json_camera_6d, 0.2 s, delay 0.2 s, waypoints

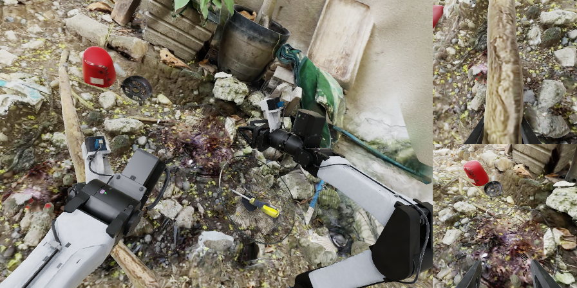R 96 -53 789, -73 -36 58, 68 -34 65, 57. L -263 97 530, -65 -5 76, 76 -8 65, 34. Camera 725, 34 -63 -70
{"right": {"position": [0.096, -0.053, 0.789], "rotation": [0.043, -0.870, -0.491, 0.678, -0.336, 0.654], "gripper": 0.057}, "left": {"position": [-0.263, 0.097, 0.530], "rotation": [-0.029, -0.995, -0.092, 0.760, -0.082, 0.645], "gripper": 0.034}}

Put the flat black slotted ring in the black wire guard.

{"right": {"position": [0.082, -0.059, 0.791], "rotation": [0.054, -0.838, -0.542, 0.650, -0.383, 0.656], "gripper": 0.056}, "left": {"position": [-0.262, 0.089, 0.529], "rotation": [-0.026, -0.990, -0.135, 0.757, -0.108, 0.645], "gripper": 0.000}}
